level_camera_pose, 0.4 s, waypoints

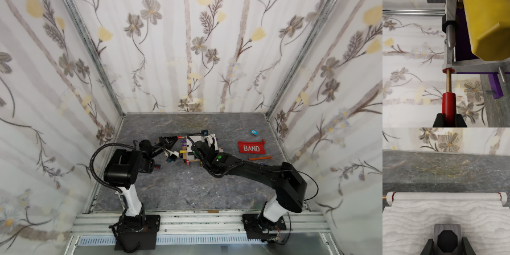R 70 709 470, -7 50 86, 100 -1 9, 27. L -82 733 523, 80 -1 60, 0 100 0, 13. Camera 893, 1 77 64, 100 -1 0
R517677367493550586600499509027 L479683381580499560500600500013

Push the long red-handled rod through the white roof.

R517677367493551586600499509013 L483683381582500557501600499000
